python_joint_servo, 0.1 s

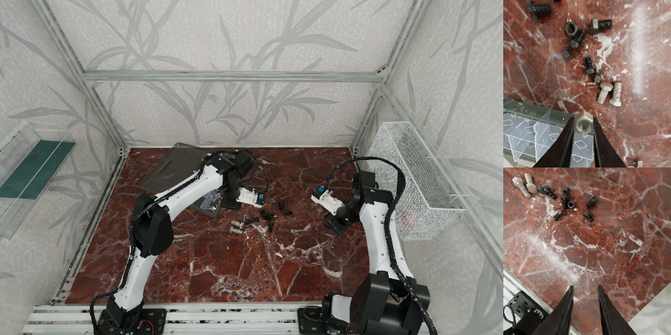R joints -14 75 65 -68 -19 -55, 258 -310 154, 27 27 -93, 69 -72 -1, 31. L joints -40 129 119 -72 3 63, 356 -10 97, 7 -15 -99, -97 22 -10, 23. Camera -118 -62 888, 64 0 -77, 0 -100 0
right.servo_j([-0.237, 1.310, 1.130, -1.181, -0.327, -0.967])
right.gripper.move(0.031)
left.servo_j([-0.706, 2.243, 2.082, -1.250, 0.061, 1.095])
left.gripper.move(0.023)

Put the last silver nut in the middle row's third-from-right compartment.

left.servo_j([-0.626, 2.199, 2.101, -1.272, 0.031, 1.237])
left.gripper.move(0.000)
